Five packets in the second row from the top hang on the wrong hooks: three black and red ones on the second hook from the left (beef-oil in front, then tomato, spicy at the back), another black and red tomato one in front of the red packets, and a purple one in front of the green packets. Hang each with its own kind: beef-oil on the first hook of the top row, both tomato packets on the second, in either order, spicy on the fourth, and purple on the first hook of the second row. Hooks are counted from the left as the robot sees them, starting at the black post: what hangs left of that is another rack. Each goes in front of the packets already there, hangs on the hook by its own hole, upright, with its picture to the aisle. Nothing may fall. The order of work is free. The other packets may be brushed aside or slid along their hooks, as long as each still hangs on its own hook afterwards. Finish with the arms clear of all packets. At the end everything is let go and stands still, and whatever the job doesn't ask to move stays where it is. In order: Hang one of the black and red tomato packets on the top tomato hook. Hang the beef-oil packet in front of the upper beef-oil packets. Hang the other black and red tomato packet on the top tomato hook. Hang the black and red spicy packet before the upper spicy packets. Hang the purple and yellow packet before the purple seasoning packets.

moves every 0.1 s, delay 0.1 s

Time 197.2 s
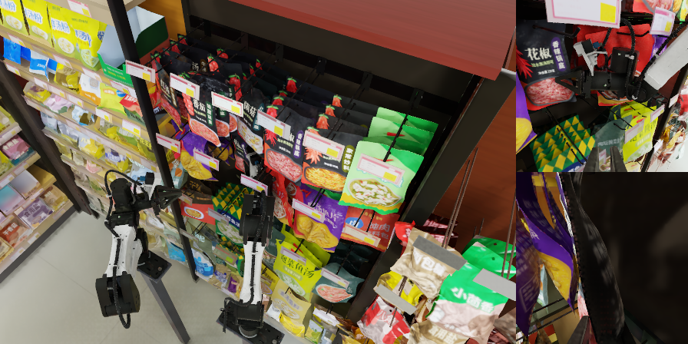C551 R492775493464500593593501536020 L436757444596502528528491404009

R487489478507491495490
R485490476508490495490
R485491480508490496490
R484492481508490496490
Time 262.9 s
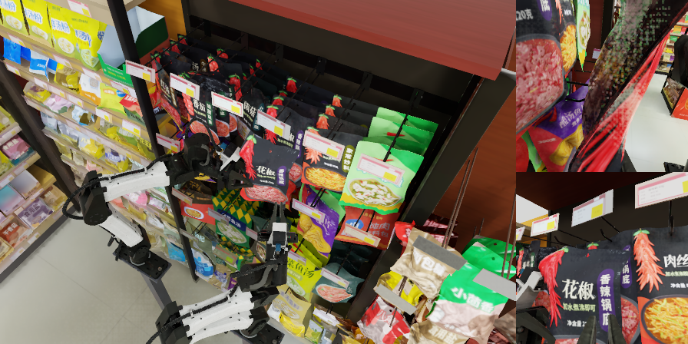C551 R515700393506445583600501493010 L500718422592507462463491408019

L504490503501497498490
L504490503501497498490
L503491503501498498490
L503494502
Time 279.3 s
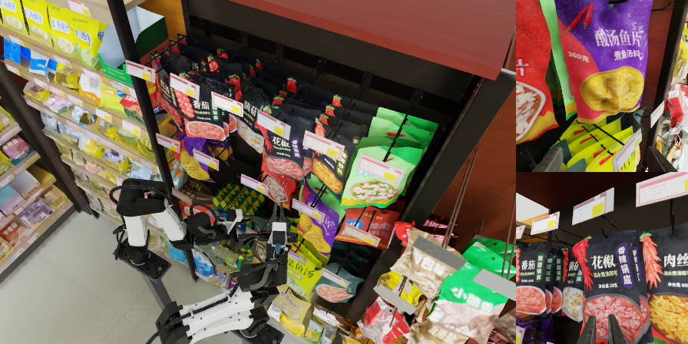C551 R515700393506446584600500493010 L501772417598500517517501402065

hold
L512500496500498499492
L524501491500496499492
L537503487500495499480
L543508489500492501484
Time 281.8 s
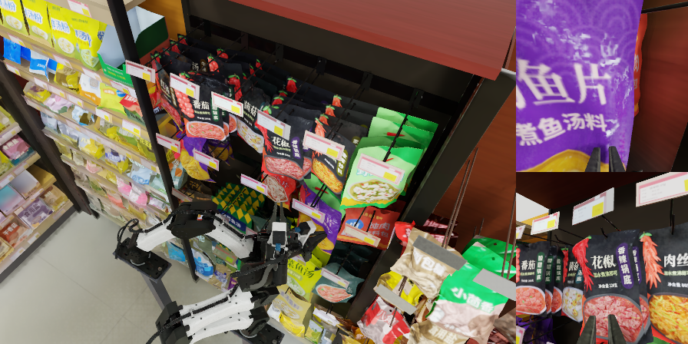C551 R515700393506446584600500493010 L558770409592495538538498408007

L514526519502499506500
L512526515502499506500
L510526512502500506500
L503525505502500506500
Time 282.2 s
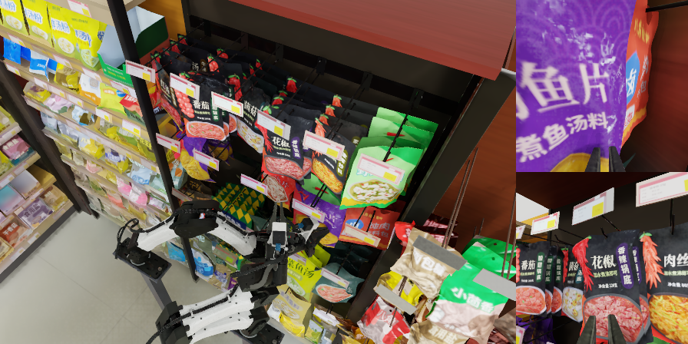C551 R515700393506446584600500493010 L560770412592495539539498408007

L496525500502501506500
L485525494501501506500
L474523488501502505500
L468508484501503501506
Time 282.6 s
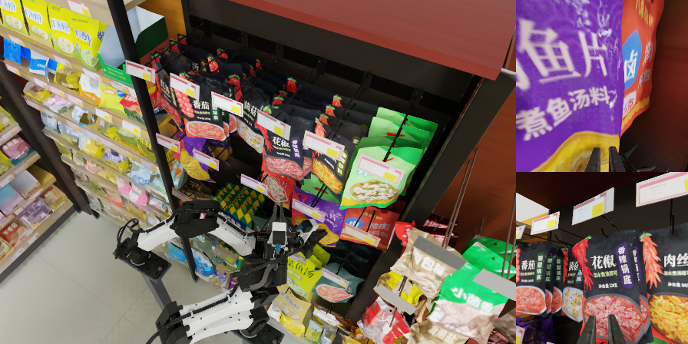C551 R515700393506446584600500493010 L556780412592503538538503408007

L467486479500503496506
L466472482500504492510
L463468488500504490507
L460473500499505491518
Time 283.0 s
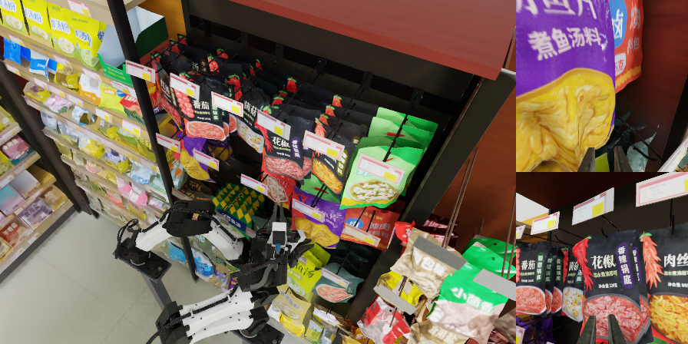C551 R515700393506446584600500493010 L544781406594505533533504406018

L459478509500506492514
L464480510500507493507
L465479512499508492515
L464479515499508492515
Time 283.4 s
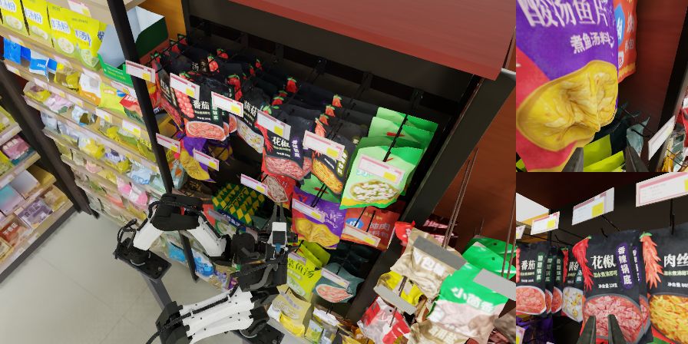C551 R515700393506446584600500493010 L530779407596505527527504404039

L466480513499508493508
L468480511499509493515
L471480508499509492515
L473483507500508493508
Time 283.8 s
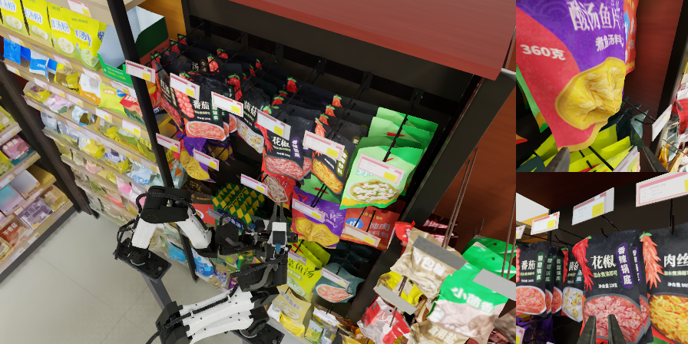C551 R515700393506446584600500493010 L519777412598505520520503402061

L478485506500507493500
L485485503500506494500
L488485503500505494509
L489486503500504494509
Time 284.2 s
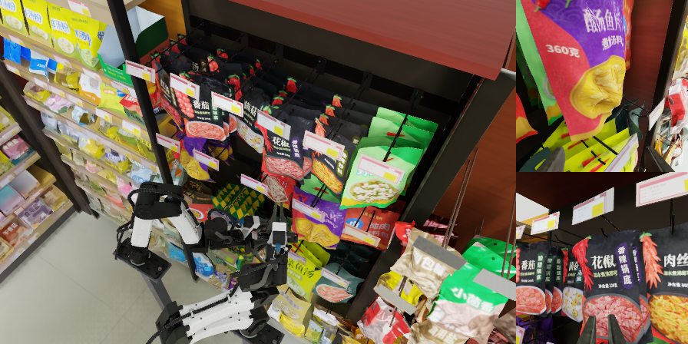C551 R515700393506446584600500493010 L513777414599504515515502401065

L489487504500503495500
L490489505500503495500
L490488505500502495500
L490489505500502495500
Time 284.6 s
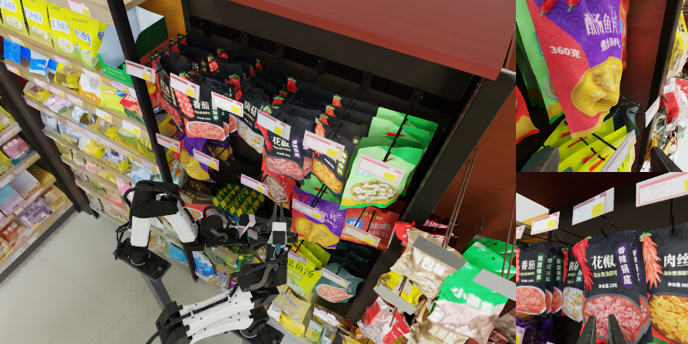C551 R515700393506446584600500493010 L510776414599503512512502401070

L490489505500502495500
L493488504500502495500
L496488504500501495500
L498489503500501495500
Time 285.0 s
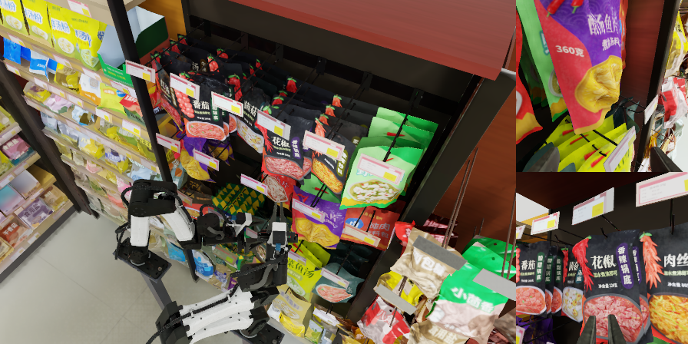C551 R515700393506446584600500493010 L508776415599503510510501401070

L498490503500500496500
L498491503500500496500
L498491504500500496500
L499492503500500496500
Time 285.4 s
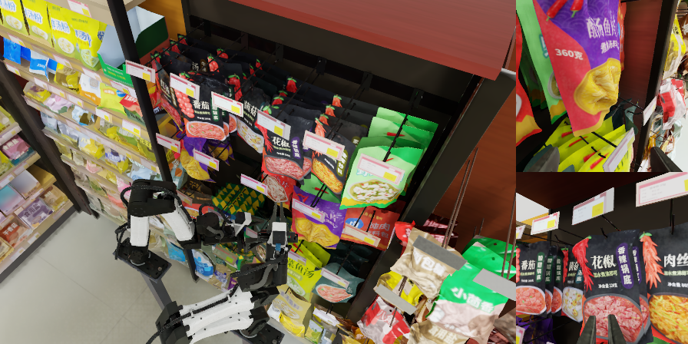C551 R515700393506446584600500493010 L507775415599501510510501401070

L499494502
L499497500
hold
hold
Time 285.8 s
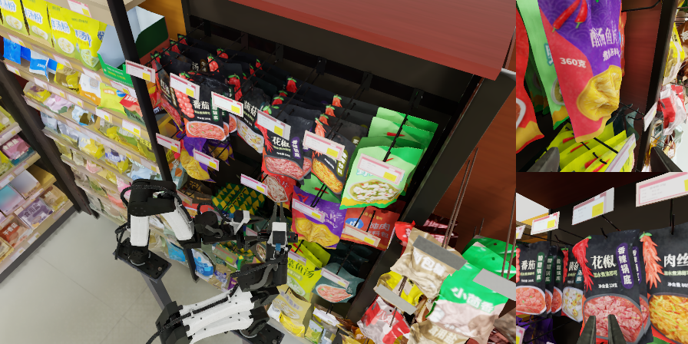C551 R515700393506446584600500493010 L507773416599498510510501400070

hold
L501502500
L501502500
L501502500
L501502500
L501502500
hold
L501502500
L506505503499504502500
L512507506499508502500
L521512511499515503508
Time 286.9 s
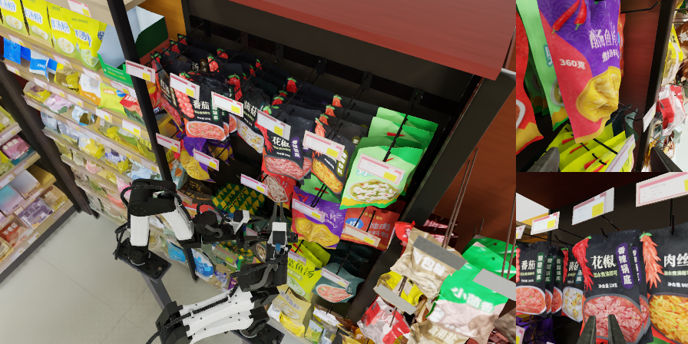C551 R515700393506446584600500493010 L507772417600497508508501400070

L530519512500521505508
L531524511500523507506
L529525509499523508500
L526522508499522507500
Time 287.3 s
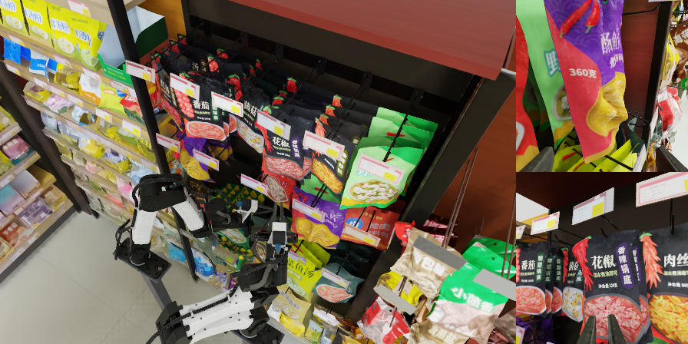C551 R515700393506446584600500493010 L517773425600496493493502400079

L525521510498520507500
L523522510498517507500
L522523509498515508500
L520523502497513508500
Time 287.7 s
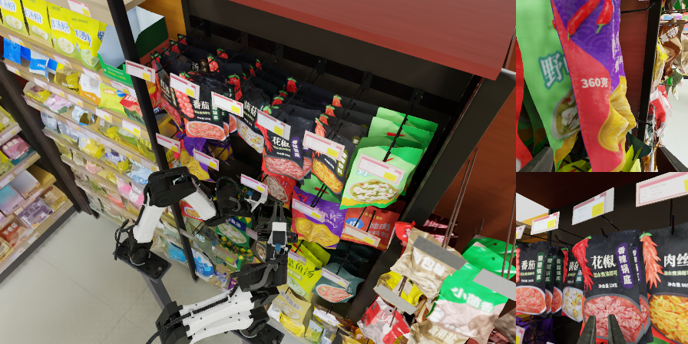C551 R515700393506446584600500493010 L525773431597496477477503403079

L519523496497510508500
L520523491497507508500
L523523489497505508500
L527523487497504507500
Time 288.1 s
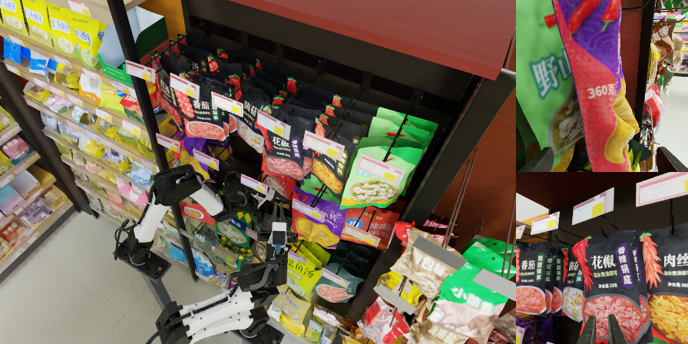C551 R515700393506446584600500493010 L530773432596497472472503404079

L529523483497503507500
L522524486497502507500
L520524488497500508500
L520522493497499507500
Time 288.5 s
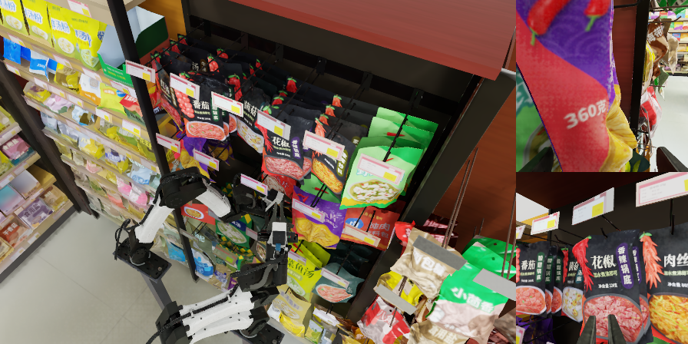C551 R515700393506446584600500493010 L536773427594497467467503406079

L521521494497498507500
L518522495497498507500
L514524497497497508500
L511523499497499507490
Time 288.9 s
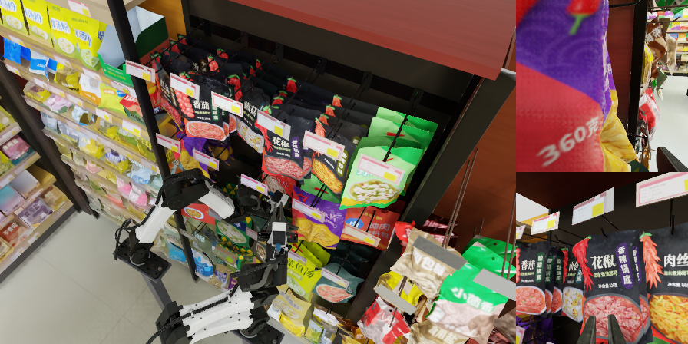C551 R515700393506446584600500493010 L539773424594497466466503406079

L509523500498500507490
L508522500498503507476
L506522499498506507482
L505521498498509506473
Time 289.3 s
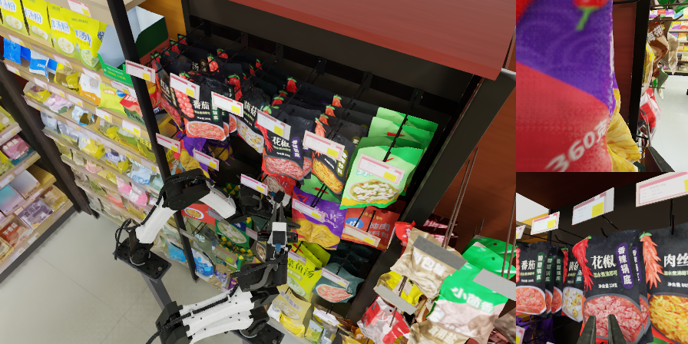C551 R515700393506446584600500493010 L540773424594498465465502406052

L503521497498510506482
L502521498498511506472
L501521495498513507477
L501522490498513507471
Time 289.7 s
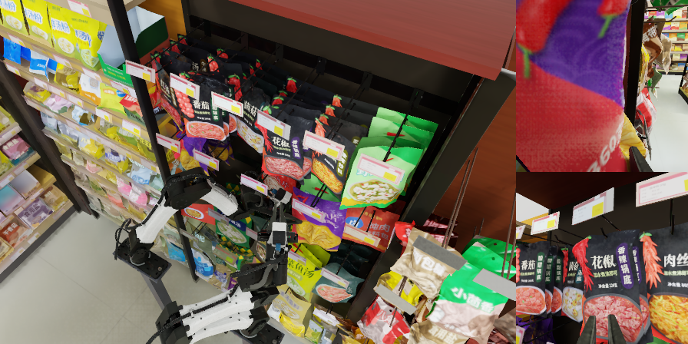C551 R515700393506446584600500493010 L541773426591497459459502409036

L501522489498512507472
L501522489499509506470
L501521490499508506471
L501518491499506506490
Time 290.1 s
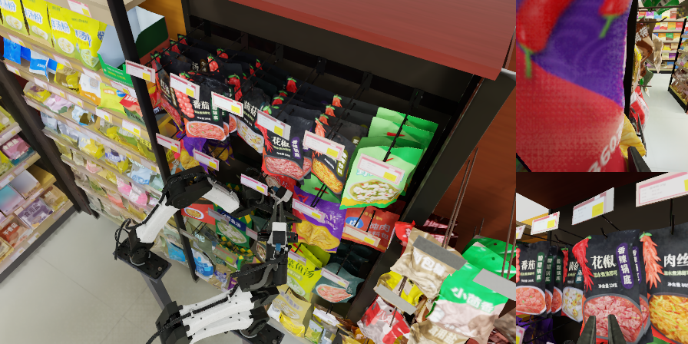C551 R515700393506446584600500493010 L541773426589498455455501411035

L501514491499506506490
L501511492499505505490
L501508492499504505490
L501508492499504505490
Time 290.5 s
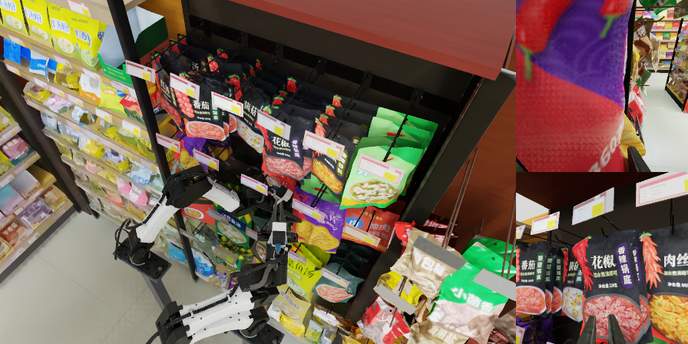C551 R515700393506446584600500493010 L541773426588498453453501412035

L500508492499504505490
L500508492499504504490
L500508492499503504490
L500508492499503504490
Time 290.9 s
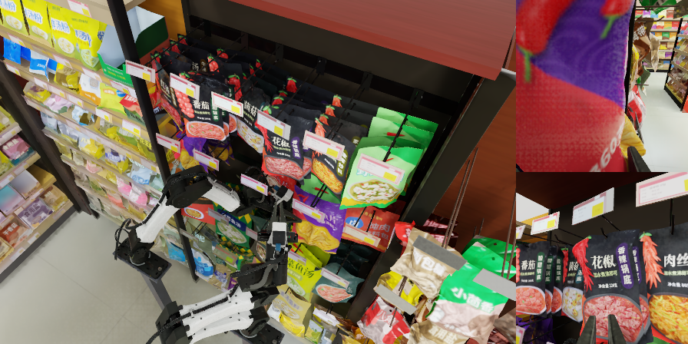C551 R515700393506446584600500493010 L541773426588499453453500412035

L500508492500503504490
L500508493500503504490
L500508493500503504490
L499508493500503503490
L499507494500502503490
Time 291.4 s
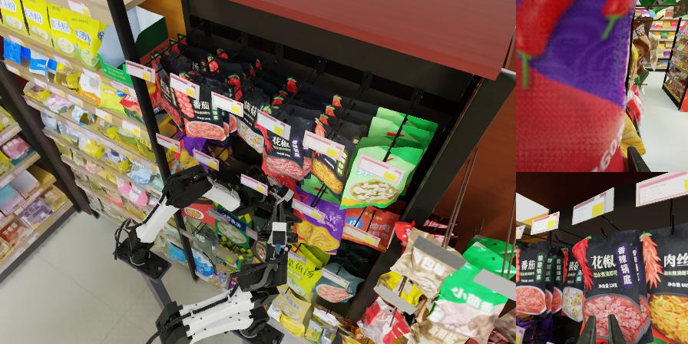C551 R515700393506446584600500493010 L542773426588500452452499412035

L499507494
L499507494
L499506495
L499505495
L499505495
L499505495
L499505495
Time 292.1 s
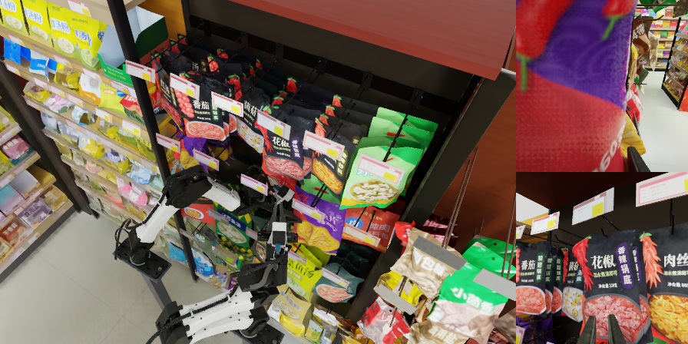C551 R515700393506446584600500493010 L542773426588500452452499412035

L499505496
L499505496
L499505496
L499505496
L498505496
L499505496
L499505496
L499505496
L499500497
L499496498
L499491498
L500486498
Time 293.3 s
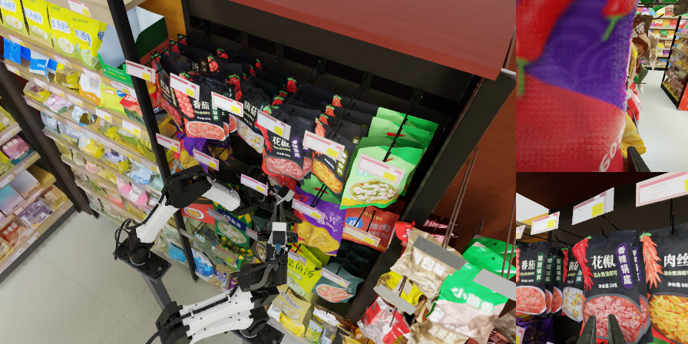C551 R515700393506446584600500493010 L541773426588502452452498412034

L500486499
L501487499
L501488500501500497490
L501488500501500496490
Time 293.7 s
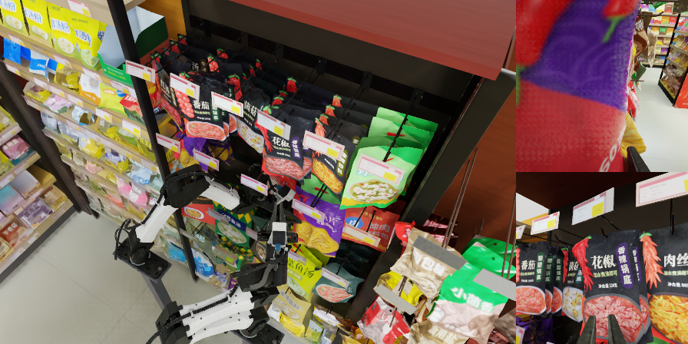C551 R515700393506446584600500493010 L541773425587504451451496413034

L501487500501500496490
L501488500501500496490
L501488500501500496490
L501488500501500496490
L501488501501500496490
L501488502501500496490
L501488503501499496490
L502488505501498496490
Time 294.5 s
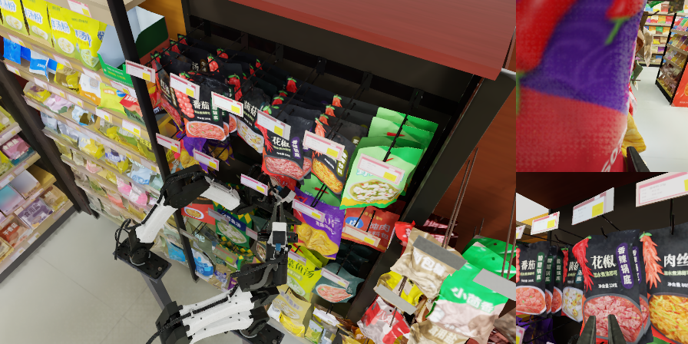C551 R515700393506446584600500493010 L541773424586504449449496414034

L502489506501498496490
L502489506501498496490
L502489506501498497490
L502489506501498497490
L502489505501498497490
L502487504501498497490
L501485503501498497490
L501484503501498497490
L501484503501498497490
L501484503501498497490
L501484503501498497490
L501484503501498497490
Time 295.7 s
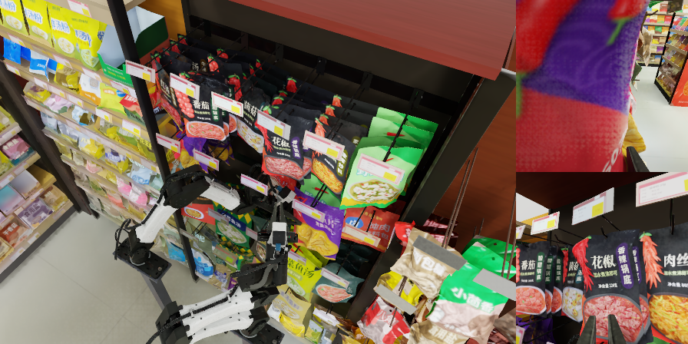C551 R515700393506446584600500493010 L541773424586505449449496414033

L501485503501498496490
L501486503501498496490
L501488504501498496490
L501490504501498497490
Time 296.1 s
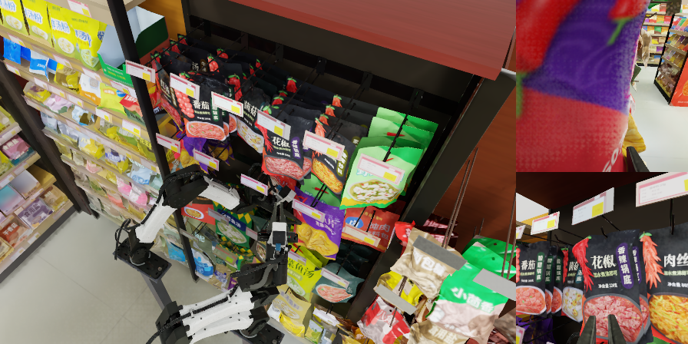C551 R515700393506446584600500493010 L541771423586504448449496414033

L501492503500498497490
L501492503500498497490
L501492503501498497490
L501493503501498497490
L501493502501499497490
L501493502501499497490
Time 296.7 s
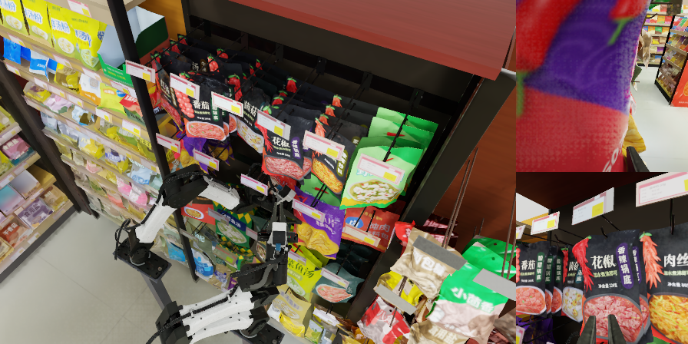C551 R515700393506446584600500493010 L541771423586504449449496414033

L501493502
L500493502
L500493501
L500494501
L500494501
L500494501
L500494500
L500494500
L500495500
L500495500
L500495499
L500495499
L500495500
L500495500
L500495500
L500495499
L500495499
L499495498499501499490
L498495497498501499490
L497495495496502500490
L496495493494502501490
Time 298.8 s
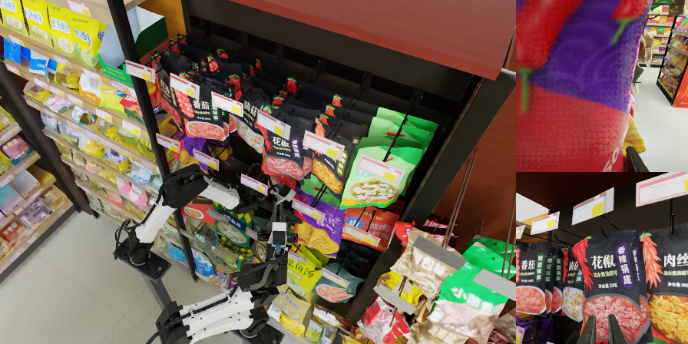C551 R515700393506446584600500493010 L541771424586504450450496414033

L494495492493502502490
L494495491492502502490
L493494490492503503490
L492494490491503503490
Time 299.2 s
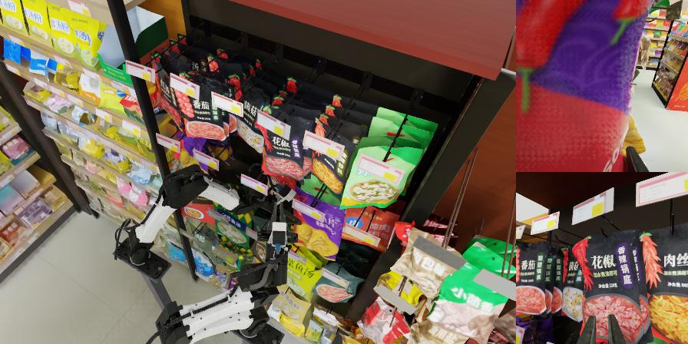C551 R515700393506446584600500493010 L541771422586503448449490415033

L491494489491503503490
L491493489491503503490
L491493489492503503490
L491493490492503503490
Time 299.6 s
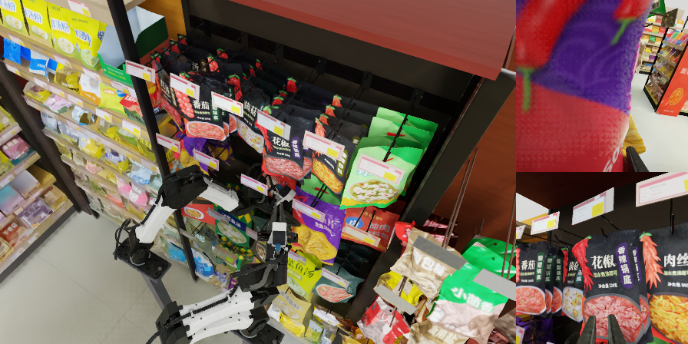C551 R515700393506446584600500493010 L539771420585503447448481417033

L491493489493503502490
L491493490493503502490
L491493490494503501490
L491493491495503501490
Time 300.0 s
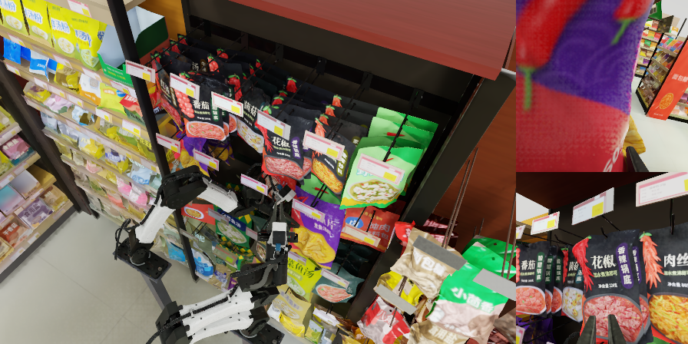C551 R515700393506446584600500493010 L538771418584502445448473419033

L492493493497502500490
L493493494
L494494495
L495494496
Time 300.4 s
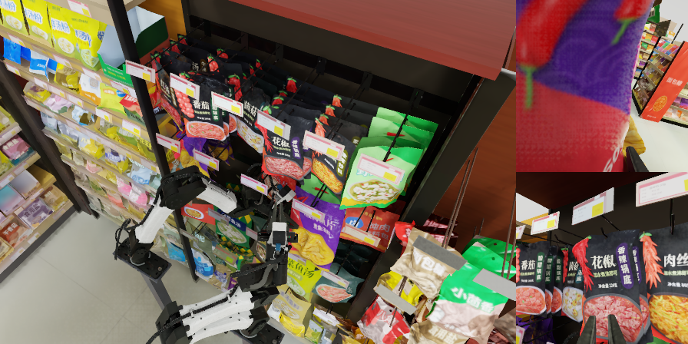C551 R515700393506446584600500493010 L537770417583502445448469421033

L495494496501502497490
L495494496501502497490
L496494497501501497490
L497495498502501497490
